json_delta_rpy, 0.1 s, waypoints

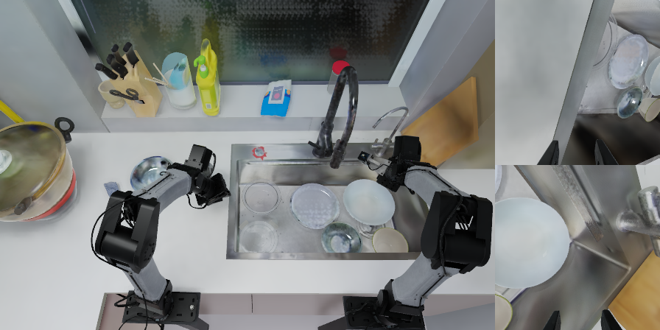R 418 -393 277, 47 -21 -86, 70 -50 51, 34. L 332 153 265, 17 -44 -88, 30 -83 47, 31. Camera -104 49 1167, 52 3 -85, 3 -100 -2

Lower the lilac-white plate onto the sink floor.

{"right": {"position": {"x": 0.7, "y": -0.1, "z": 1.3}, "rotation": {"roll": -0.1, "pitch": -0.3, "yaw": 0.2}, "grip": 0.36}, "left": {"position": {"x": 8.6, "y": 50.3, "z": 20.0}, "rotation": {"roll": 0.5, "pitch": -3.1, "yaw": 1.7}, "grip": 0.34}}
